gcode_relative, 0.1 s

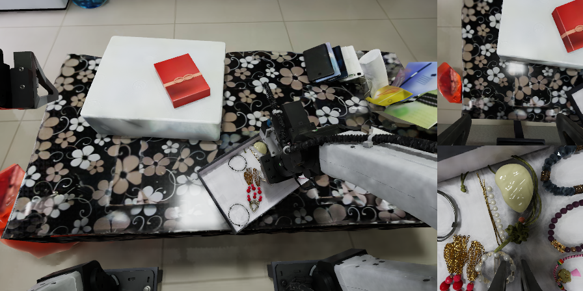R 253 -159 21, 20 6 -98, 27 -96 -1, 15. L 273 280 313, 45 1 -89, 4 -100 1, 94. Camera 52 0 566, 46 -3 -89, -4 -100 2

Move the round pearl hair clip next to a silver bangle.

T1 G91 G1 X0.0 Y0.0 Z0.0 A0.0 B0.0 C0.0 S15.6
